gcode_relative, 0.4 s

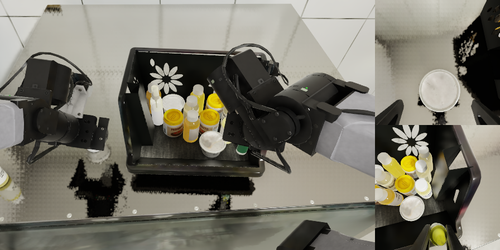R 239 -185 159, 61 -26 -75, -36 -93 3, 20. L 325 164 72, 54 -13 -83, -24 -97 -1, 90. Camera -74 3 556, 63 -12 -76, -12 -99 5

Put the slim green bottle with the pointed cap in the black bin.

T1 G91 G1 X10.9 Y0.5 Z-21.8 A-0.8 B-2.3 C-0.3 S0.0
T2 G91 G1 X0.3 Y0.3 Z0.2 A0.0 B0.0 C0.0 S90.0
